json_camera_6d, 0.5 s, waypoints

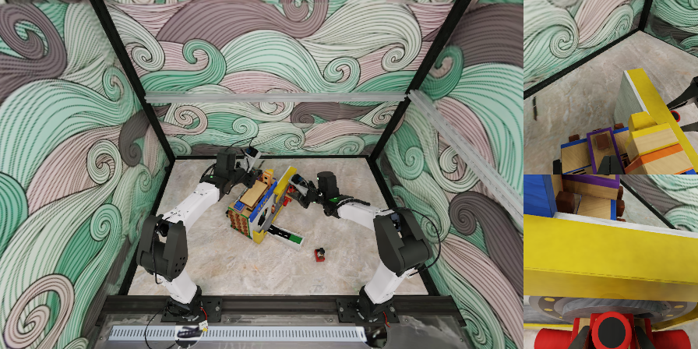R 133 74 916, -69 -9 72, 51 -76 40, 30. L -9 -11 851, 70 -15 70, 66 50 -56, 0. Camera 876, -1 -65 -76
{"right": {"position": [0.133, 0.074, 0.916], "rotation": [-0.508, -0.647, -0.569, 0.513, -0.758, 0.404], "gripper": 0.030}, "left": {"position": [-0.009, -0.011, 0.851], "rotation": [0.271, -0.851, -0.449, 0.662, 0.504, -0.555], "gripper": 0.000}}

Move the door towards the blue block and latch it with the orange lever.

{"right": {"position": [0.129, 0.081, 0.912], "rotation": [-0.509, -0.646, -0.569, 0.514, -0.758, 0.401], "gripper": 0.054}, "left": {"position": [-0.010, -0.011, 0.850], "rotation": [0.271, -0.851, -0.449, 0.662, 0.504, -0.555], "gripper": 0.000}}
